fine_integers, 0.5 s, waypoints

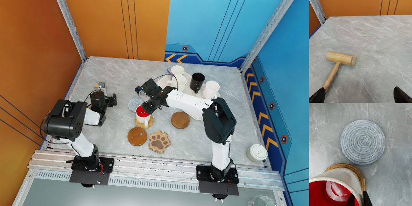R 303 68 85, 29 37 -88, 81 -59 2, 11. L 381 321 66, 91 14 -40, 12 -99 -7, 93. Camera -192 10 867, 56 2 -83, 8 -100 3
30331,6818,8548,-25507,-13146,-6522,1097,38132,32074,6614,-25210,-996,-16500,9300

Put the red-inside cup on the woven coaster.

29529,6895,7444,-25333,-13391,-6108,0,38135,32076,6619,-25209,-997,-16502,9300
